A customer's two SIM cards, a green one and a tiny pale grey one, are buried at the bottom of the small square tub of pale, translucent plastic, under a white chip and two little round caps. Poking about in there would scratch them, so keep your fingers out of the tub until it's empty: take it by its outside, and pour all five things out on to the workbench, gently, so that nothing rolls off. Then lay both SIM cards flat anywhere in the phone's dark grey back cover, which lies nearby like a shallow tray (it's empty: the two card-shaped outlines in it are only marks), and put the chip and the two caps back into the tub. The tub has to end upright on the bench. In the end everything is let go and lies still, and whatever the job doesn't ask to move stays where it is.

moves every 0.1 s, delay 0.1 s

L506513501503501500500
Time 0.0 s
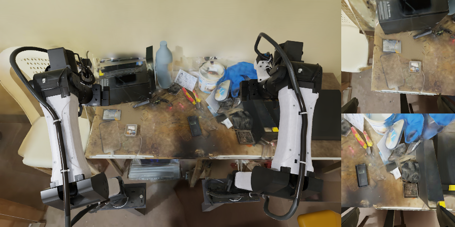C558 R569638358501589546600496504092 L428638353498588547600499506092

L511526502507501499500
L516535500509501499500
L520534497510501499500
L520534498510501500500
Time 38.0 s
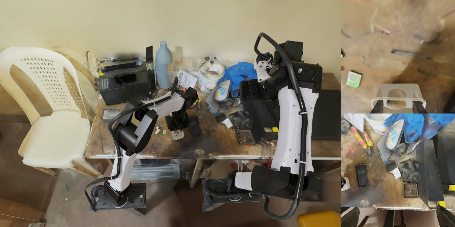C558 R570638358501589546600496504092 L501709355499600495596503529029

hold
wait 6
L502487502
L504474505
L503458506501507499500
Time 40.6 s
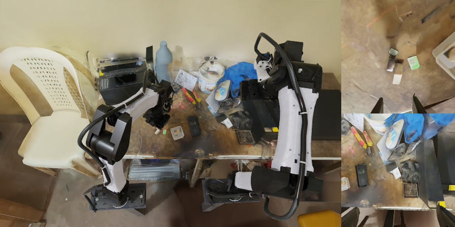C558 R570638358501589546600496504092 L480701356499600495586499448032

L497505497501506500500
L497506496501505500500
L497507496501504500500
L497507496500504500500
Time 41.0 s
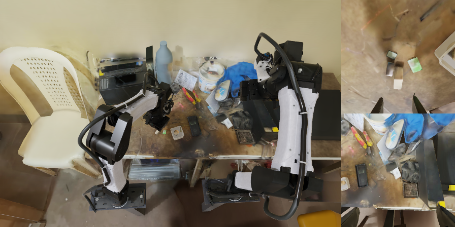C558 R570638358501589546600496504092 L480703356499600497583499444032

L497507496500504500500
L498506496500503500500
L498504495
L498502495
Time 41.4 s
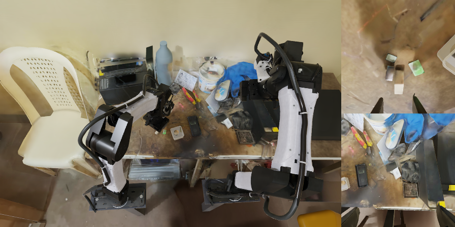C558 R570638358501589546600496504092 L480705356500600497581499441032

L498502495
L498502495
L498501496
L499501496
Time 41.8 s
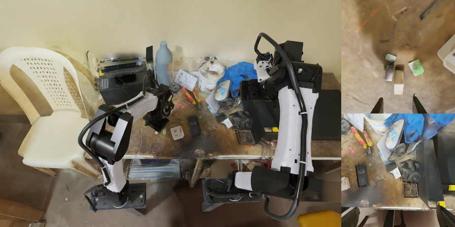C558 R570638358501589546600496504092 L480705356499600497581499441032

L499501496
L499501496
L499501496
L499501496
L499500497
L499499498
L500498499
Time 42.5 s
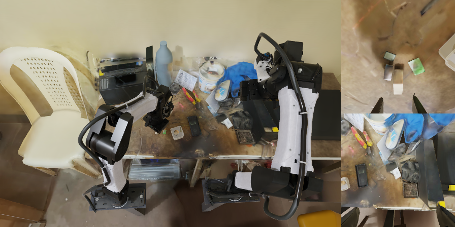C558 R570638358501589546600496504092 L479706355499600496581498441032

L500498500
L500498500
L500498500
L500498500
L500498500
L500497500
L500497500
L500497500
L500498500
L500497500
L500497500
L500497501
L501500501
L501502502
L501505502
L501507502499500501500
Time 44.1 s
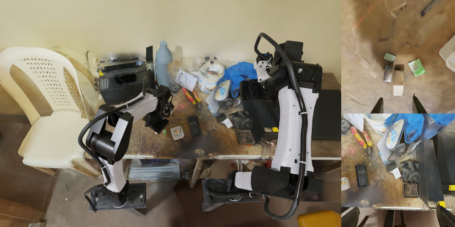C558 R570638358501589546600496504092 L479706356500600497581499441032

L500508502
L500510502
L500510502
L500510501
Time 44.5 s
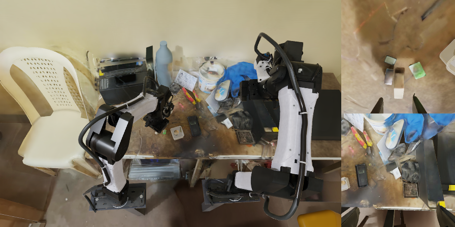C558 R570638358501589546600496504092 L480707356500600498581499441032

L500509500
L499508500
L499508500
L499508500
L499508500
L499508500
L499508500
L500506500
